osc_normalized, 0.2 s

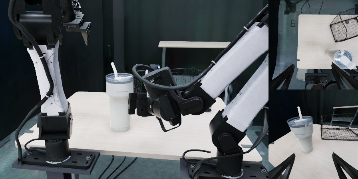R 161 2 147, 89 41 -21, 40 -91 -8, 92. L 272 270 325, 48 0 -87, 1 -100 0, 92. Camera -546 -61 400, 95 13 -29, 13 -99 0

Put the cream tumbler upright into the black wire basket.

[0.016, 0.088, -0.038, -0.021, -0.013, 0.035, -1.00, 0.000, 0.000, 0.000, 0.000, 0.000, 0.000, -1.00]
